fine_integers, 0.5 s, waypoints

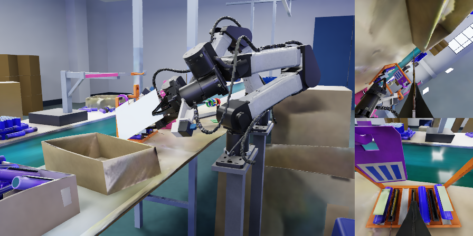R 358 112 41, 87 13 -47, 15 -99 1, 1. L 203 311 129, 87 13 -47, 22 75 62, 1. Camera -165 1025 258, 39 -90 -18, -92 -39 0
35763,11247,4070,-26284,-2046,-15760,81,20307,31056,12888,6567,20111,5696,94

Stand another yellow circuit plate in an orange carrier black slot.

35743,11351,3168,-26441,-2247,-15618,51,20300,31052,12876,6561,20116,5697,0
